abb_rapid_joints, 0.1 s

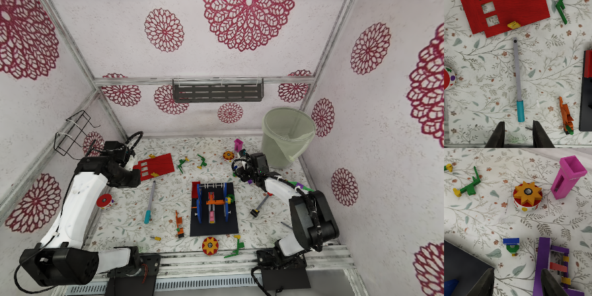R joints 14 89 48 -3 -10 -8, 393 -177 120, 66 33 -67, 46 -89 1, 48. L joints 0 76 79 -75 1 -1, 269 301 233, 32 -1 -95, 0 -100 1, 26. Camera -116 -46 884, 65 -3 -76, -4 -100 0
T_ROB_R: MoveAbsJ [13.8,88.7,47.8,-3.4,-9.5,-8.5], vmax, fine, tool0;
T_ROB_R: g_MoveTo 48.3;
T_ROB_L: MoveAbsJ [-0.4,76.1,79.0,-75.1,0.6,-0.7], vmax, fine, tool0;
T_ROB_L: g_MoveTo 26.1;

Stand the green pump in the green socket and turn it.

T_ROB_R: MoveAbsJ [13.9,88.8,47.1,-0.2,-12.4,-9.1], vmax, fine, tool0;
T_ROB_R: g_MoveTo 47.4;
T_ROB_L: g_MoveTo 25.7;
